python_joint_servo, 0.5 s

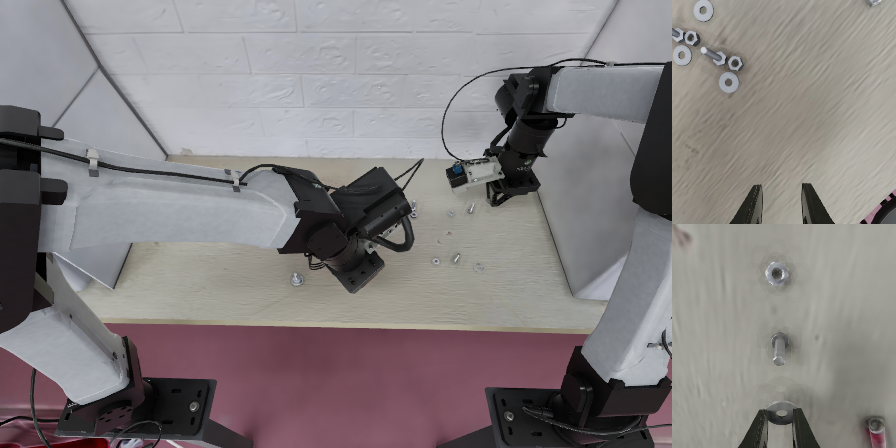R joints 4 116 86 -59 0 -94, 382 -285 38, 2 0 -100, 99 13 2, 17. L joints -61 99 64 -35 -11 -8, 212 -8 62, 34 -21 -92, -75 -65 -13, 26. Camera -85 12 569, 60 3 -80, 3 -100 -1
right.servo_j([0.067, 2.031, 1.506, -1.033, 0.004, -1.632])
right.gripper.move(0.017)
left.servo_j([-1.066, 1.722, 1.123, -0.606, -0.195, -0.146])
left.gripper.move(0.026)

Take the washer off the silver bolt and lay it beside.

right.servo_j([0.049, 2.044, 1.449, -0.955, 0.000, -1.664])
right.gripper.move(0.000)
left.servo_j([-1.064, 1.721, 1.119, -0.605, -0.196, -0.148])
